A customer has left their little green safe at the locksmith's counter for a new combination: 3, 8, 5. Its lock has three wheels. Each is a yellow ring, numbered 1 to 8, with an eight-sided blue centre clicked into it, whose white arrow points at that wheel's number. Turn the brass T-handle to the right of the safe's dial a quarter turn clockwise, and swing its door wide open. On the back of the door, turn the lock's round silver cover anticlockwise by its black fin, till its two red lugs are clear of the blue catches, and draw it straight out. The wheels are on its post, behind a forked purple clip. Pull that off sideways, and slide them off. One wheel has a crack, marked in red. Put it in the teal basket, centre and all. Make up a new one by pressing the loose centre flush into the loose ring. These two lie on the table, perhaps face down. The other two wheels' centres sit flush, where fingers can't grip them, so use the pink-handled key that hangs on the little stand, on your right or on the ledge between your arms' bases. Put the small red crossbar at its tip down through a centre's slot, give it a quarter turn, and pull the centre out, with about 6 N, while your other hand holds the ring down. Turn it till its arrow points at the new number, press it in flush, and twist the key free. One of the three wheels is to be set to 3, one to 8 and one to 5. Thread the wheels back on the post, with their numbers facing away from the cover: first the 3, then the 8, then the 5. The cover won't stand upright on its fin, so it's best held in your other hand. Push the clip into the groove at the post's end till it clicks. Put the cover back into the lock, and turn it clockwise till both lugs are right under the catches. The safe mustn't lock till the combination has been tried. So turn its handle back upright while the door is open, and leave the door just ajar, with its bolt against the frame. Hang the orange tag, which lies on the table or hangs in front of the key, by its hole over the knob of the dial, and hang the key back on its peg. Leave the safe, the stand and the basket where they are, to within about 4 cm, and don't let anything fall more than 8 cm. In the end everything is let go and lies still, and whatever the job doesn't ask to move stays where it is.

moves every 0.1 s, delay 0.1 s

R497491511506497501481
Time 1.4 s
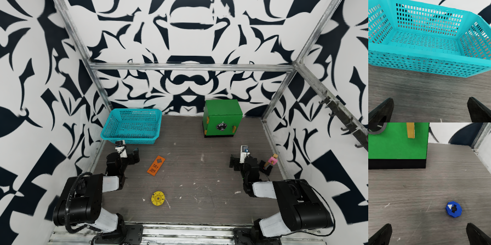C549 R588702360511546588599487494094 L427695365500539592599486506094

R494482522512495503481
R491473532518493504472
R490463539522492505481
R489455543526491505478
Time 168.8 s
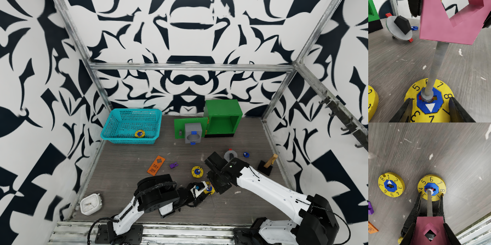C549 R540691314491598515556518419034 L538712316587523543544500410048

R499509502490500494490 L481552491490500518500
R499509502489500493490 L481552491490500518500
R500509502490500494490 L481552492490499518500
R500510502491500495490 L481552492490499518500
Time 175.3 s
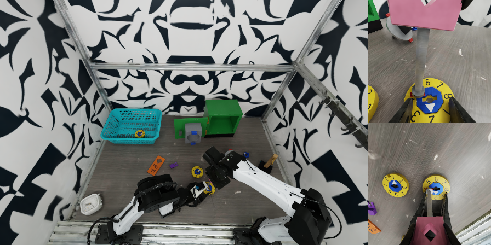C549 R539689317492599513556515419034 L538712316587523543544500410048

R502508495 L481552491490500518500
R502506495 L481552491490500518500
R503507494 L481552491490500518500
R503507494 L481552492490499518500
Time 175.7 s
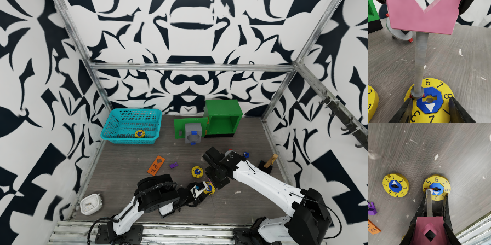C549 R539690318492599513556515419034 L538712316587523543544500410048

R503507494 L481552492490499518500
R503506494 L481552492490499518500
R503506494 L481552491490500518500
R503506494 L481552491490500518500
R503507494 L481552491490500518500
R503507494 L481552492490499518500
R503505494 L481552492490499518500
R502504496 L481552492490499518500
R501504496 L481552491490500518500
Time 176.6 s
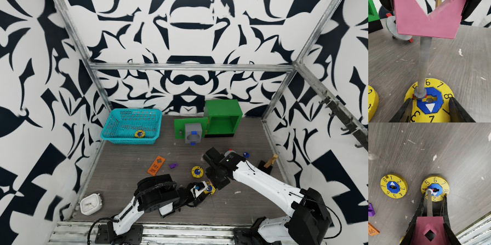C549 R539690317492599512556514418034 L538712316587523543544500410048

R501504496 L481552491490500518500
R501504496 L481552491490500518500
R501504496 L481552491490499518500
R501504496 L481552492490499518500
R501503496 L481552492490499518500
R501502497 L481552491490500518500
R501502497 L481552491490500518500
R501502497 L481552491490500518500
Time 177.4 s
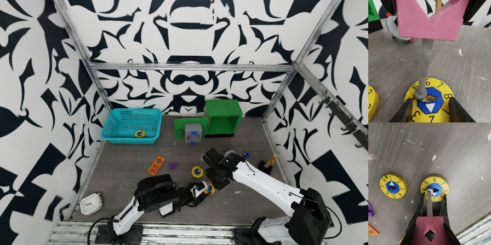C549 R539691317493599513556515418034 L538712316587523543544500410048

R501502497 L481552491490499518500
R501502497 L481552492490499518500
R501502497 L481552492490499518500
R501502497 L481552491490500518500
R501502497 L481552491490500518500
R501502497 L481552491490500518500
R503502495 L481553491490499518500
R504502493 L481552492490499518500
R505502491 L481552492490499518500
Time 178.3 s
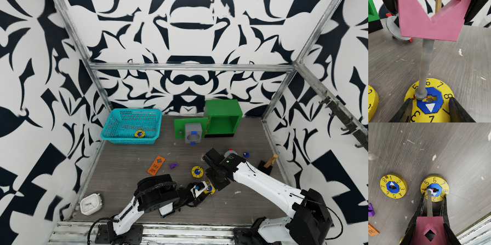C549 R539691316492599514556516418034 L538712316587523543544500410048

R507502490 L481552491490500518500
R507502490 L481552491490500518500
R508501489497500498490 L481552491490500518500
R509501488497500498490 L481552492490499518500
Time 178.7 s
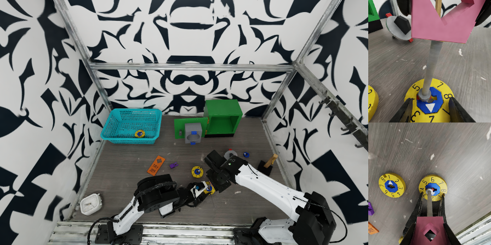C549 R540691315491599514556517419034 L538712316587523543544500410048

R510501488497500498490 L481552492490499518500
R509501489497500498490 L481552492490499518500
R506498493 L481553491490500518500
R505500495498500498490 L481553491490500518500
